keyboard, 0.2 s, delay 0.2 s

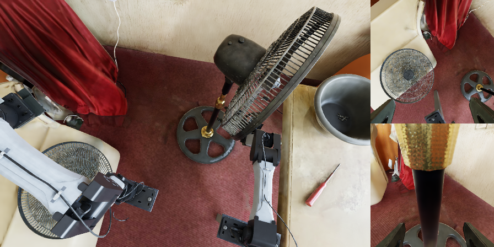R 201 1009 418, -80 14 58, 59 1 81, 76. L -428 488 193, -33 87 37, 75 0 66, 92. Camera 799, 0 94 34, 100 0 0

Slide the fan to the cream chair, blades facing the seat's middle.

R> a6 w4 i1 q2 j1 x1
